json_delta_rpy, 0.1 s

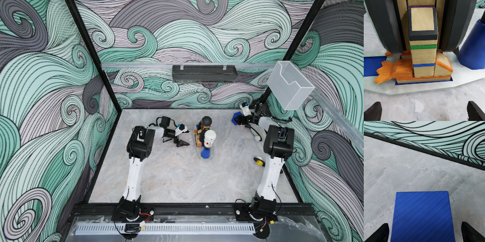R 593 -367 65, 70 29 -66, 36 -93 -2, 80. L 433 25 38, -1 -94 -34, -100 1 1, 98. Camera -138 68 869, 66 -1 -75, 0 -100 0

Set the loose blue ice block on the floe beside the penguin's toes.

{"right": {"position": {"x": 1.4, "y": 0.4, "z": -2.0}}}
